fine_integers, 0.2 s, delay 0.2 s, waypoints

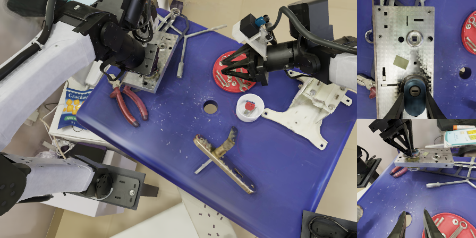R 329 45 129, -13 92 -37, 98 5 -20, 22. L 301 234 126, 29 -11 -95, -13 -99 7, 27. Camera 24 35 663, 28 17 -95, 22 -97 -10
32905,4504,12889,-15015,-13826,-7826,2204,30148,23408,12607,30115,-1732,4541,2719

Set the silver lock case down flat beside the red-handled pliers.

32272,4777,13711,-11780,-15278,-8057,2162,26647,24423,13701,29931,3006,5227,0
